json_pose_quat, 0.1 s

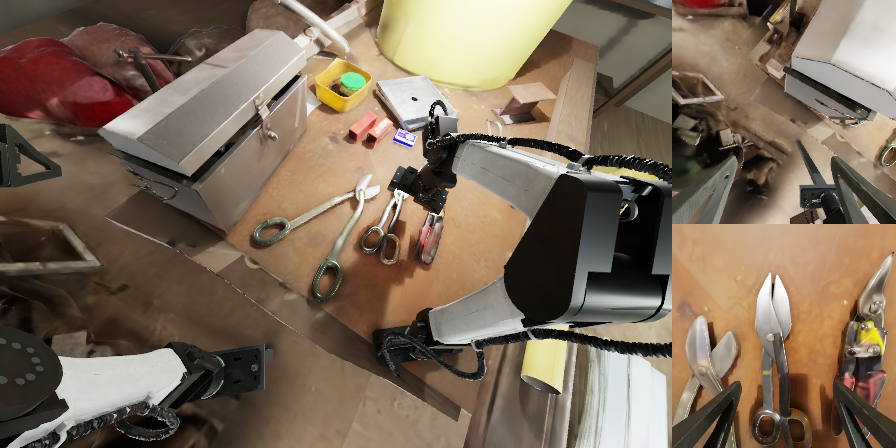R 344 -280 74, 25 -9 -96, -56 -83 -7, 93. L 281 387 304, 46 -2 -89, -2 -100 1, 94. Camera 34 15 574, 44 -15 -89, -13 -99 10
{"right": {"position": [0.344, -0.280, 0.074], "rotation": [0.008, 0.946, -0.296, 0.135], "gripper": 0.093}, "left": {"position": [0.281, 0.387, 0.304], "rotation": [0.008, 0.971, -0.008, 0.237], "gripper": 0.094}}

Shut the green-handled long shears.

{"right": {"position": [0.348, -0.246, 0.077], "rotation": [0.034, 0.930, -0.351, 0.101], "gripper": 0.094}}
